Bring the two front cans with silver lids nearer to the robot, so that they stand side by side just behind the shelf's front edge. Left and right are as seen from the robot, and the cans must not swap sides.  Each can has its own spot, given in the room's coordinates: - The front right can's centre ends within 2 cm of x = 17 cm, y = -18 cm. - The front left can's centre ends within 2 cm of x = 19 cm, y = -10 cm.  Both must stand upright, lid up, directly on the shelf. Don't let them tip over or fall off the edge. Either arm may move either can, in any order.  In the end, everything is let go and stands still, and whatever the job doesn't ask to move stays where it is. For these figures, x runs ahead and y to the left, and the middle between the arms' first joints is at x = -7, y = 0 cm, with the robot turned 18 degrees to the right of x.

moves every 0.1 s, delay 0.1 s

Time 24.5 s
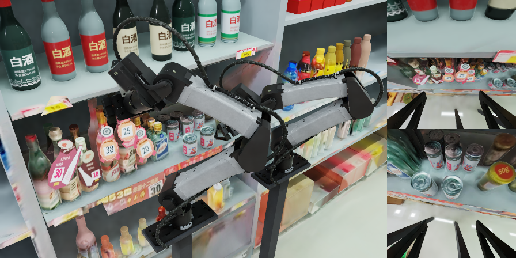C534 R525676509452575546570500572085 L450620455449553568581501559093

hold
hold
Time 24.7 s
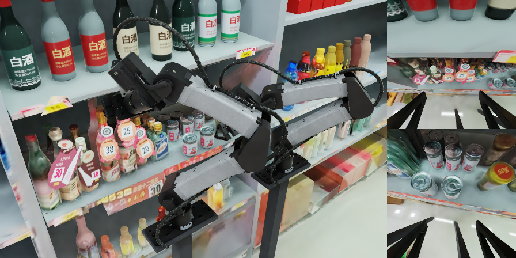C534 R526676509452575546570500572085 L450620455449553568581501559093

hold
hold
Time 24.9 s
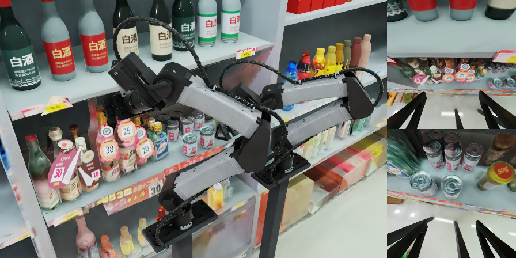C534 R526676509453575546570500572085 L450620455449553568581501559093

hold
hold
